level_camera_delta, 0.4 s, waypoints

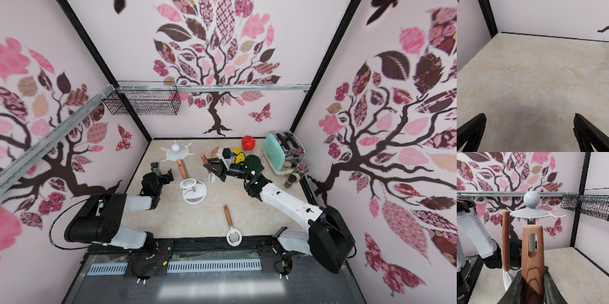R -85 459 320, -97 -11 20, 20 -2 98, 22. L -405 715 435, -19 37 91, 98 2 20, 95. Camera 799, 0 77 64, 100 0 0

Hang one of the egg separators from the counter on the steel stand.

R482477504501500500478 L500500500
